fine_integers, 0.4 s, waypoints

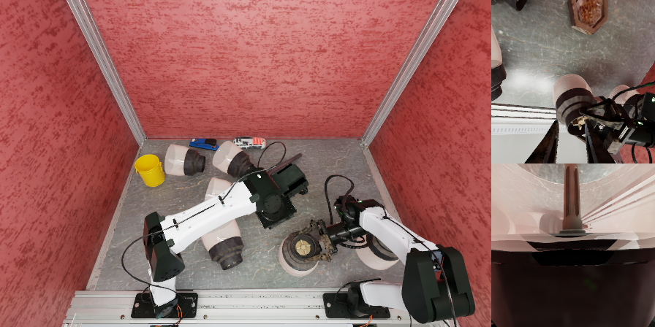R 137 -128 151, -21 90 -38, -96 -26 -8, 74. L 200 -52 222, 16 -29 -94, 38 -87 33, 32. Camera -116 59 882, 62 -1 -78, 0 -100 1
13748,-12794,15074,-17339,12501,10812,7407,19968,-5204,22186,27592,5781,1379,3150

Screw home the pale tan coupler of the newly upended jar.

13314,-12183,14479,-16198,12579,12045,5844,16204,-8847,20259,28051,4246,1011,3142
